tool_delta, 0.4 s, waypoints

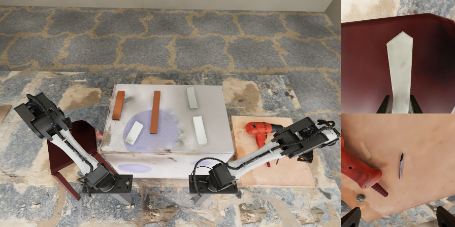R 628 904 347, -7 100 3, 85 8 -53, 93. L -545 909 465, -5 99 11, 90 0 43, 22. Camera 1007, 1 84 55, 100 -2 0

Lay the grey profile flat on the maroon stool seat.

R500500500500500500501 L502501528500500500478
